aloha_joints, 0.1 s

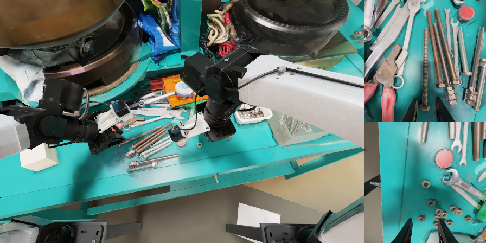R joints 42 108 85 -66 0 -70, 266 -71 88, 2 3 -100, 93 37 3, 36. L joints -9 81 41 -29 25 46, 268 192 55, 24 -48 -85, -87 -49 2, 25. Camera 53 2 551, 47 1 -88, 1 -100 0
[-0.162, 1.410, 0.712, -0.514, 0.444, 0.800, 0.27, 0.731, 1.880, 1.490, -1.150, -0.004, -1.229, 0.38]

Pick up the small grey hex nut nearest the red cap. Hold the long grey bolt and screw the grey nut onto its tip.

[-0.171, 1.417, 0.703, -0.474, 0.473, 0.819, 0.26, 0.777, 1.975, 1.511, -1.114, 0.008, -1.382, 0.38]
